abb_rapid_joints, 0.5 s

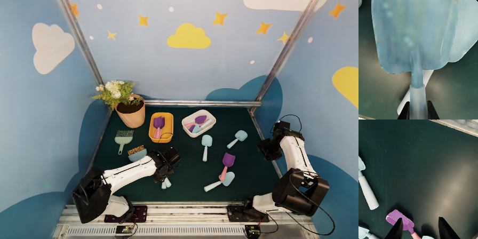R joints -23 83 71 -66 -1 46, 263 -422 146, 17 -7 -98, -93 -35 -14, 44. L joints -49 80 51 -54 -6 -81, 174 132 68, 17 -1 -99, 51 -86 9, 19. Camera -116 70 872, 65 -3 -76, 0 -100 3
T_ROB_R: MoveAbsJ [-22.8,83.1,70.6,-65.6,-0.9,46.1], vmax, fine, tool0;
T_ROB_R: g_MoveTo 44.0;
T_ROB_L: MoveAbsJ [-48.9,80.2,51.4,-54.3,-6.4,-81.4], vmax, fine, tool0;
T_ROB_L: g_MoveTo 19.5;

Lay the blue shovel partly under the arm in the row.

T_ROB_R: g_MoveTo 43.8;
T_ROB_L: MoveAbsJ [-54.6,92.3,57.7,-44.7,-4.4,-64.5], vmax, fine, tool0;
T_ROB_L: g_MoveTo 8.6;
